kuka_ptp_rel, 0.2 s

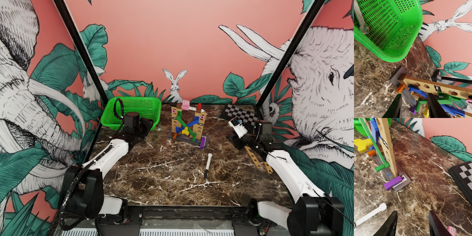R joints 1 67 47 -22 -26 -29, 339 -230 194, 66 43 -61, 61 -78 11, 42. L joints -11 80 51 -3 10 -65, 407 197 195, 78 -33 -54, 35 -48 80, 35. Camera -122 54 879, 64 0 -77, 1 -100 1

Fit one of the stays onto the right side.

R: PTP_REL {A1 -4.78, A2 2.12, A3 0.05, A4 -1.86, A5 -6.47, A6 -4.68}
R: GRIP(42.6)
L: PTP_REL {A1 -1.37, A2 6.21, A3 7.87, A4 -4.30, A5 -5.35, A6 0.33}
L: GRIP(34.7)
